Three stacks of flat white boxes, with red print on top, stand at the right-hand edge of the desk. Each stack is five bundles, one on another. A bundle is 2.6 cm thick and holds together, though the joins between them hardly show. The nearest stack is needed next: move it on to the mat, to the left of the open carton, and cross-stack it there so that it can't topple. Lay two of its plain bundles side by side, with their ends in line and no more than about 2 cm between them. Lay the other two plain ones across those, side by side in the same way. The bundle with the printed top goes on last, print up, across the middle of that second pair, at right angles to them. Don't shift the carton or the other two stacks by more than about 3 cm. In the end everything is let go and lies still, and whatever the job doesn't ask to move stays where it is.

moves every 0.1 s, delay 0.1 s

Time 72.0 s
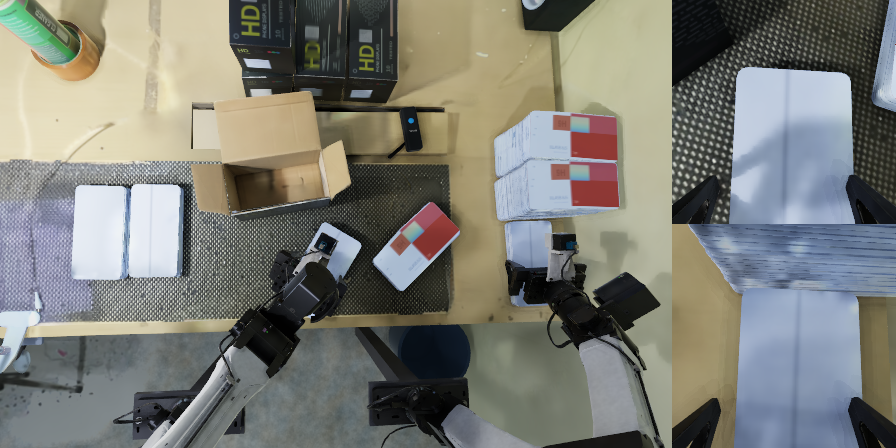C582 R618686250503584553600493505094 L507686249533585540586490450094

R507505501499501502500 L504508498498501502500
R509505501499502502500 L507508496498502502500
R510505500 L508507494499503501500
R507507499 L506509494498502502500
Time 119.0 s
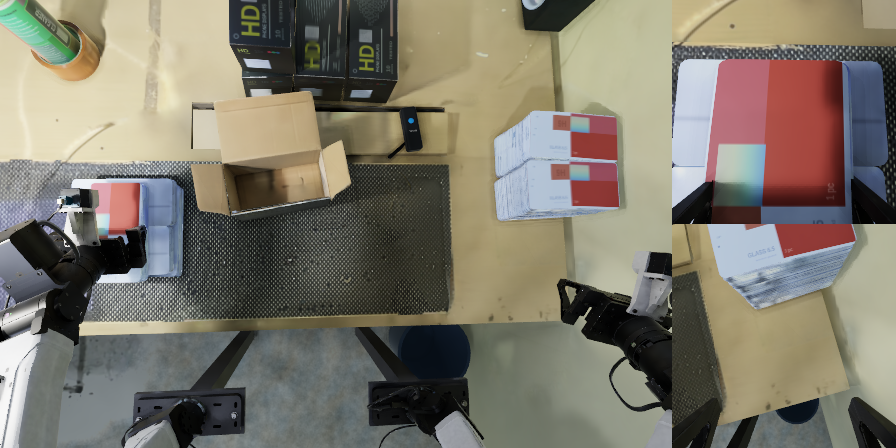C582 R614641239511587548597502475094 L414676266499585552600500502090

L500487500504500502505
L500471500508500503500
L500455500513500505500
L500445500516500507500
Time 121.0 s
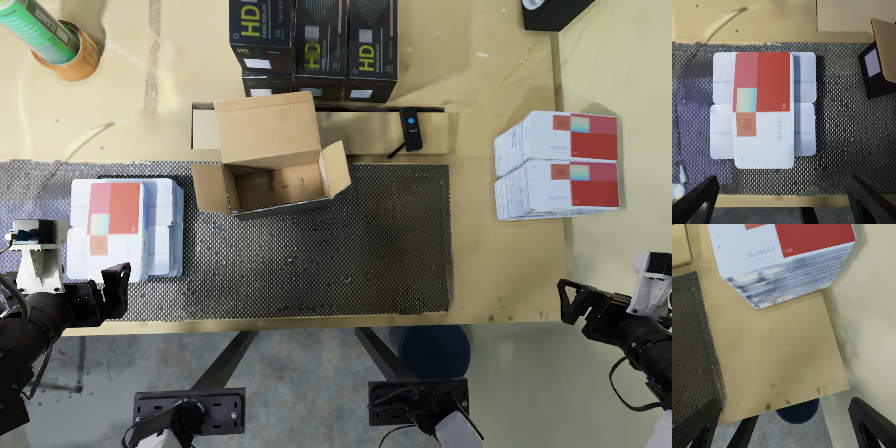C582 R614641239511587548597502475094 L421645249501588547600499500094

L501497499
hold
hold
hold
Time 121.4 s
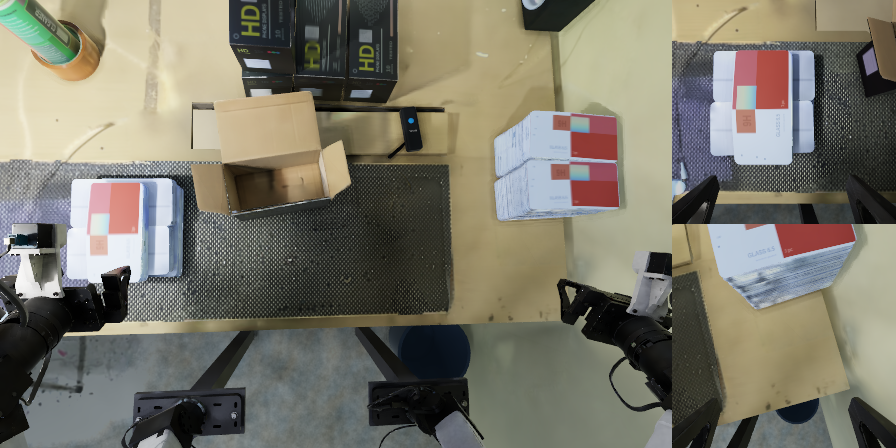C582 R614641239511587548597502475094 L422645248500588547600499500094

hold
hold
hold
hold
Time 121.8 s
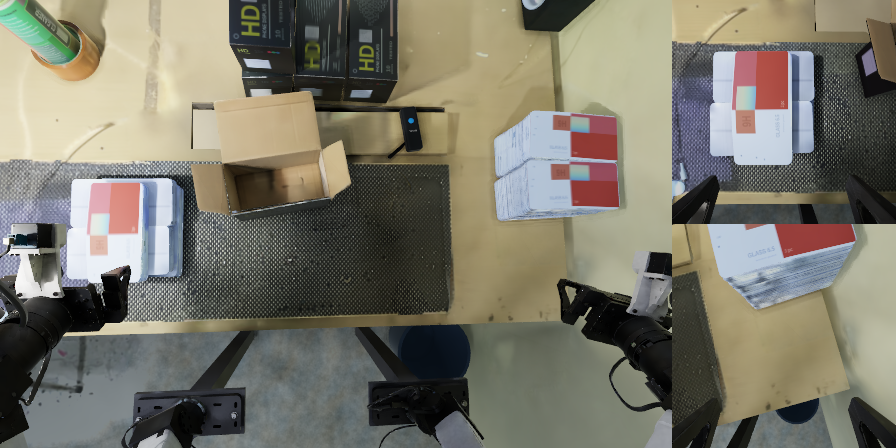C582 R614641239511587548597502475094 L422644248501588548600499500094

hold
hold
hold
hold
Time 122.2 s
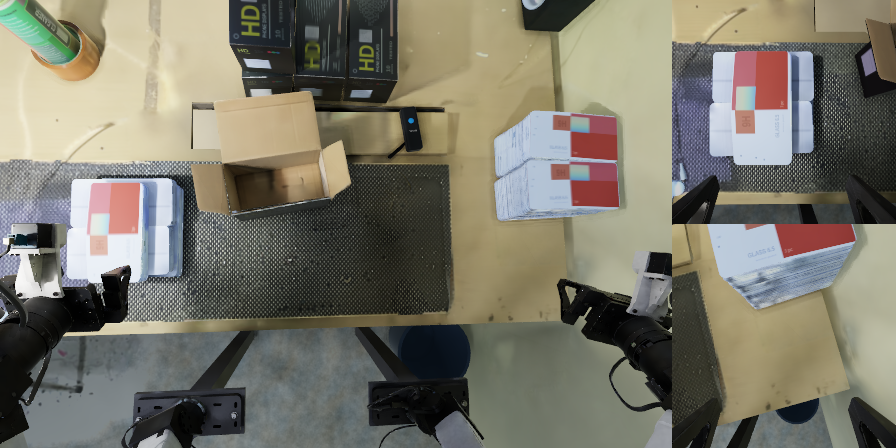C582 R614641239511587548597502475094 L422644248501588548600499500094

hold
hold
hold
hold
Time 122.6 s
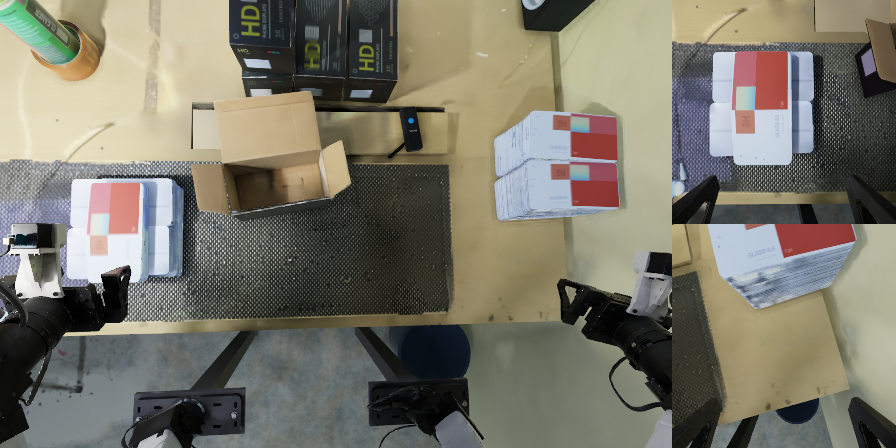C582 R614641239511587548597502475094 L422644248501588548600499500094

done
